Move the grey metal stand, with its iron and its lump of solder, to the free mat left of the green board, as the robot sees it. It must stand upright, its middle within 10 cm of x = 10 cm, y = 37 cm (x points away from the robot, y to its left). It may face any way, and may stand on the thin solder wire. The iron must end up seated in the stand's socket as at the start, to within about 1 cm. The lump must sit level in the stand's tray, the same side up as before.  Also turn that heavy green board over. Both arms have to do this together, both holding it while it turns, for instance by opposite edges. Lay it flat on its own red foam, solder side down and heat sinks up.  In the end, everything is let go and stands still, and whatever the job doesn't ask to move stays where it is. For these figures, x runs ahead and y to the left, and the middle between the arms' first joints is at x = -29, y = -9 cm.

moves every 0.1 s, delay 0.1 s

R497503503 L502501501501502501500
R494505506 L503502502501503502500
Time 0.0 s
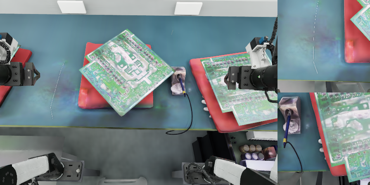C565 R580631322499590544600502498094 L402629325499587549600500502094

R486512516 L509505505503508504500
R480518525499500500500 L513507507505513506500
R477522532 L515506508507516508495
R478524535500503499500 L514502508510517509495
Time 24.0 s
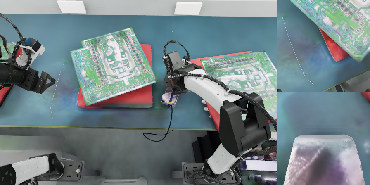C565 R540689348513592538591504459065 L414637328521586546591500458091

R509498453496533497490
R511498452496533496490
R512500450496532495490
R514500452495530494490
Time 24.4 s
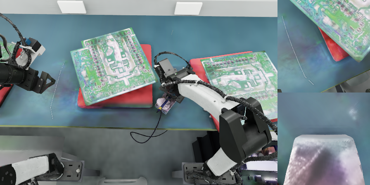C565 R537688338520592534577506436065 L414637328521586546591500458091

R517500460495524494490
R519506470495517493490
R521510477495511492490
R520512481495507492490
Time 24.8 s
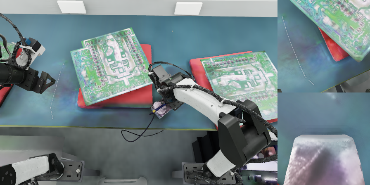C565 R537690332525592529563508423065 L414637328521586546591500458091

R517512484495505492490
R514511487496504493490
R512509490496503493490
R512510490496503493490
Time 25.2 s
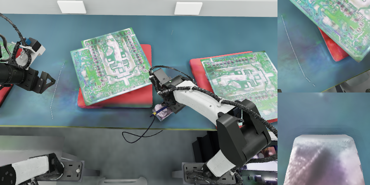C565 R538692329526593527560506420065 L414637328522586546591500458091

R513512489495502492490
R514515488495502492490
R514514487494502492490
R514512487494502491490
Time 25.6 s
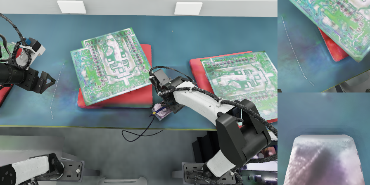C565 R538693330525592529559509420065 L414637328522586546591500457091

R513510488494502491490
R513510488494502491490
R514510488494502491490
R514510488493501491490
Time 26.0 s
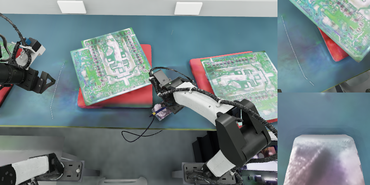C565 R538694330526592529559509420065 L414637328522586546591500457091

R513509488493501492490
R511507488494501493490
R510504489495501495490
R509503490495500495490
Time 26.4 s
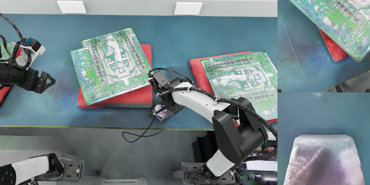C565 R539695330529592528558506419065 L414637328522586546591500457091

R508503490495499496490
R508503491495499496490
R507503491495499496490
R507503491495499496490
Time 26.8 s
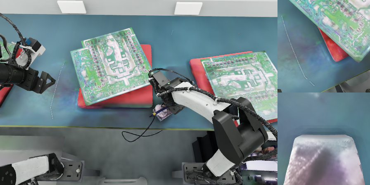C565 R539695329529592527557506418065 L414637328522586546591500457091

R507503492495498496490
R504502494496498497490
R501501497
hold
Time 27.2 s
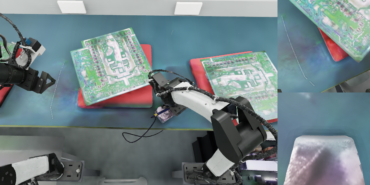C565 R541696327533591524558501418065 L414637328522586546591500457091

hold
hold
hold
R499500500500499501529
R499500499500499501529
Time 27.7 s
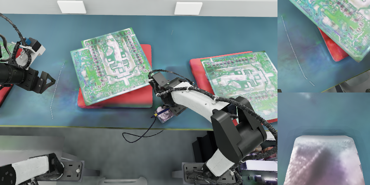C565 R541696327533591524558501418065 L414637328522586546591500457091

R499500500500500501525
R495501504502502504500
R493501505503502505500
R493501506503502505500
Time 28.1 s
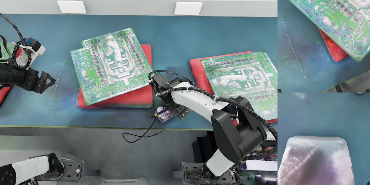C565 R543696326536591522560496420093 L414637328522586546591500457091

R493501506503502504500
R493501506503502504500
R494496505503502504500
R495490504502502504500
R496475503502501503500
R496460503502501503500
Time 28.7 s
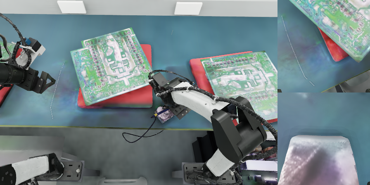C565 R542696326534591522559497420093 L414637328522586546591500457091

R497461503502501502500
R499456500 L504501500
R503456495 L508502499
R504450494 L511503499500501501500
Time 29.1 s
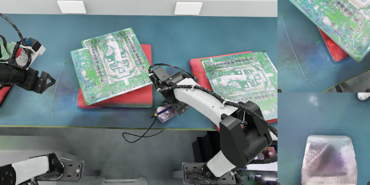C565 R540687329532591526559502420093 L414637328522586546590500457091

R506449500497497502500 L522507498499502501500
R510453503494492505500 L532511497499503502500
R511467501493491504500 L526512496
R513480502492489505500 L525512495499499503500
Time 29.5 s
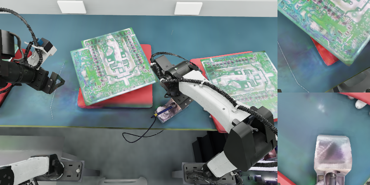C565 R540673331528592526561504421093 L424639329526586543587498450091

R510490503491486506500 L526510496500498503500
R508492507492485508500 L534512496500500504500
R505490507495488507500 L522509497501499503500
R503490510496487507500 L520510499501497504500
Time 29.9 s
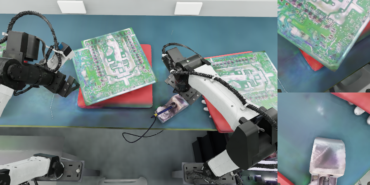C565 R544672332521596520568500427093 L437641327529587540583498445091

R502491513497485509500 L522511500501497504500
R505491516497484510500 L533514499501500504500
R503493514498487508500 L522513500500499503500
R501493516500486508494 L520516503499497504500
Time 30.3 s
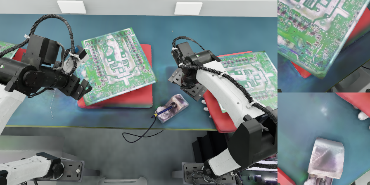C565 R547671334513598517575502434093 L448643326531587539581498441091

R501493519500485509494 L524518504499498504500
R504494523501484510500 L534520502499500505500
R503494521502487508500 L523517503500499504500
R502496521502485508500 L522516504500498504500
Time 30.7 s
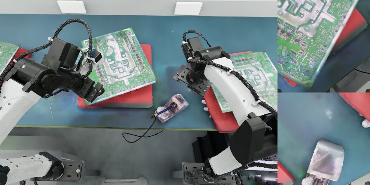C565 R550670337505599516582506443088 L459646325532588536578498437091

R502496522503484509500 L524515505501498504500
R506494527505483510500 L534517504501500505500
R503494523505487509500 L525513505501499504500
R502493524507486509500 L525508507503499503500
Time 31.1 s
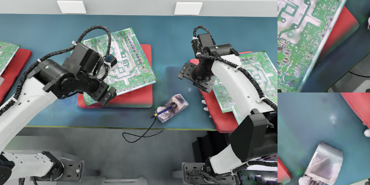C565 R553670340496599516587511452088 L469651324531589532575497434091

R503492525508484509500 L528504508504499502500
R507491528509483510500 L537506508504501502500
R505492526508487508500 L527506507503500502500
R505491525509486508500 L526508508503499502500
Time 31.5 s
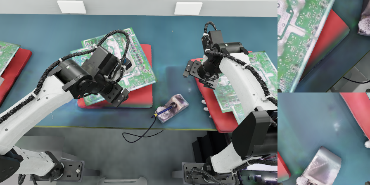C565 R557669343489598518591518462088 L480654323532590530572497430091

R505490525510485508500 L528507507503499502500
R509489528512484508500 L539507506504501502500
R507490526511487507500 L529507506503500503500
R507489525512486506494 L527508506503500503500
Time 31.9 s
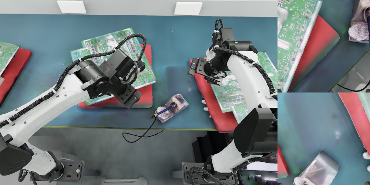C565 R559668346482596520593523472088 L489656323533590528569497428091

R508488525513485506494 L528508507503500503500
R512486527514484507500 L536510506503501503500
R509488525513487506500 L527510504503501503500
R509488525514487505500 L526511504503500503500
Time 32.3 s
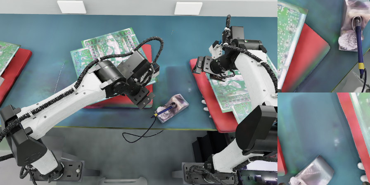C565 R564666349475594525594529485082 L502659323534590526565497424091

R509487524515486505500 L529509505503500503500
R514485526517485505500 L538510506503501503500
R512486524514488504500 L527512503502501504500
R511485525515487504500 L523516501501501505500
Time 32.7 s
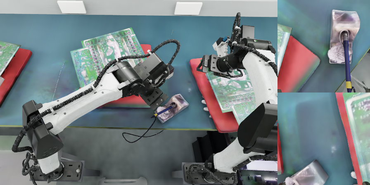C565 R569664352470591530594533496082 L514661323537590525562497421091

R511484525516486504500 L523516502501500506500
R514484525517486505500 L529516502501501505500
R512486522516488504500 L520518498500500507500
R509486521515489504500 L511521497500499508500
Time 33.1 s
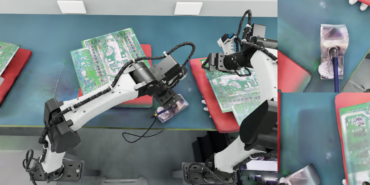C565 R573662355465587534593535508082 L526663324539589524558496419091

R506486521514489504500 L507519498500498507500
R506487521513490504500 L506518500501498507500
R507488520512492503500 L505518500501498507500
R505489517511493503500 L503518500501498507500
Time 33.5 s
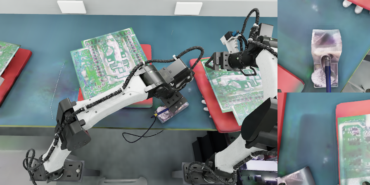C565 R576661357461584538592536517082 L532667323539589523557496418091

R504488516511494503500 L500517500501498507500
R503489516510495503500 L497514500501497507500
R504489517510495503500 L497514500501497507500
R505489517509495503500 L497514500501497507500
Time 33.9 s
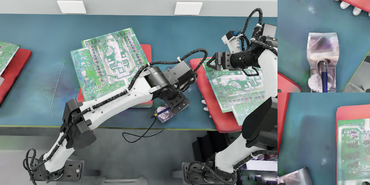C565 R577660357459582539591536521082 L535669323539589522556496417091

R506489517510495503500 L498516500501497507500
R505490516509495503500 L497517500501497507500
R503491513508496503500 L495515500501497507500
R502491513507497502500 L494513500501497507500
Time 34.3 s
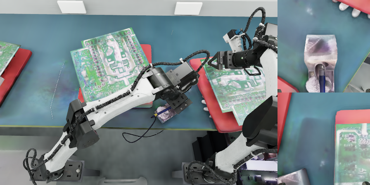C565 R578659358458581540590535524082 L537670323539589522556496418091

R501491513507497502500 L493511501501497506500
R501492513507497502500 L492510501501497506500
R501492513507497502500 L492511501501497507500
R502493511506498502500 L492511501501497507500
